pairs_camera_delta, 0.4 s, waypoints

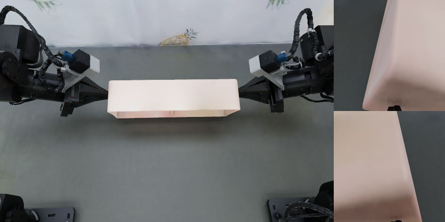R 168 -42 531, -89 14 42, 5 -91 42, 0. L -141 -37 517, 86 11 49, 15 88 -46, 0. Camera 549, 2 -45 -89

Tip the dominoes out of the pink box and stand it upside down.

R: position x=-19 y=+8 z=-29 rotation rx=+17.5 ry=-7.6 rz=-3.9 | L: position x=+21 y=-7 z=-18 rotation rx=+21.1 ry=+5.7 rz=+6.9
